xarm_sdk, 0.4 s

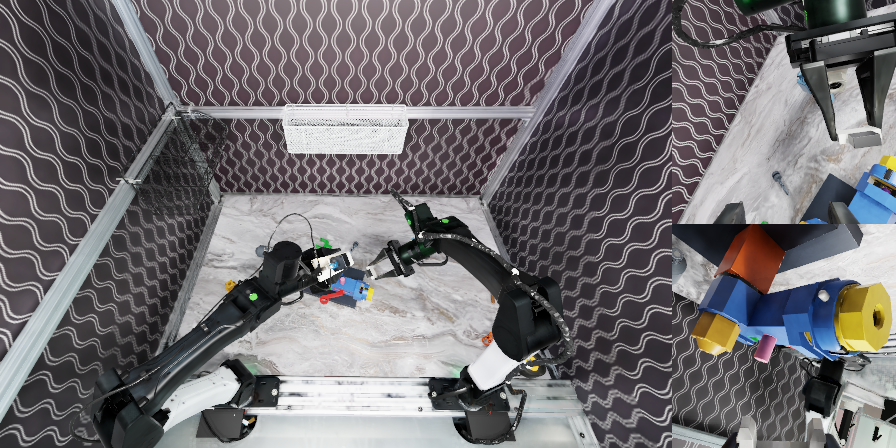R 277 -61 193, -15 78 -61, -84 -42 -33, 35. L 257 45 279, 58 -73 -37, -79 -38 -49, 42. Camera -104 45 890, 62 1 -79, 1 -100 0
right.set_servo_cartesian([276.6, -60.7, 192.8, -151.3, 45.7, -41.9])
right.set_gripper_position(319)
left.set_servo_cartesian([257.4, 44.7, 278.9, -126.8, -52.2, -111.0])
left.set_gripper_position(381)

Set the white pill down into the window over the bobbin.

right.set_servo_cartesian([299.0, -27.5, 224.7, -134.0, 50.5, -25.1])
right.set_gripper_position(0)
left.set_servo_cartesian([256.2, 44.2, 278.1, -126.9, -52.2, -110.9])
left.set_gripper_position(387)
